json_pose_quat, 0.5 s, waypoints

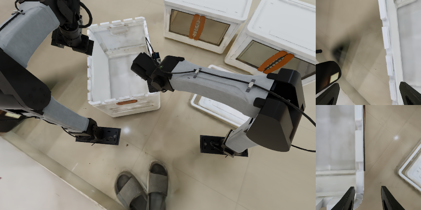R 250 13 307, 43 5 -90, 25 -97 7, 41. L 359 403 373, 19 49 -85, 8 -87 -49, 92. Camera -18 -13 821, 30 5 -95, 8 -100 -3
{"right": {"position": [0.250, 0.013, 0.307], "rotation": [0.006, 0.966, 0.131, 0.224], "gripper": 0.041}, "left": {"position": [0.359, 0.403, 0.373], "rotation": [0.254, -0.962, -0.016, -0.101], "gripper": 0.092}}

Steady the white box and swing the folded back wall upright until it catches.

{"right": {"position": [0.259, 0.025, 0.342], "rotation": [-0.028, 0.958, 0.121, 0.258], "gripper": 0.042}, "left": {"position": [0.367, 0.392, 0.377], "rotation": [0.239, -0.964, -0.018, -0.113]}}
